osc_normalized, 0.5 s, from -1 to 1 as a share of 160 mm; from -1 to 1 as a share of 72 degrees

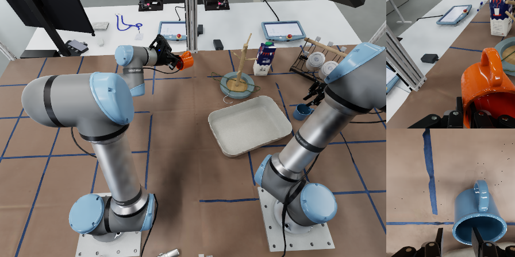R 515 -567 81, 0 51 -86, -100 -1 0, 38. L 701 81 232, 57 -61 -55, -82 -50 -28, 10. Camera -121 24 940, 51 0 -86, -4 -100 -2

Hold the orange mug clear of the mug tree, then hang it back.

[0.000, 0.000, 0.000, 0.000, 0.000, 0.000, 0.14, 0.008, -0.005, -0.001, -0.003, 0.000, -0.001, 1.00]
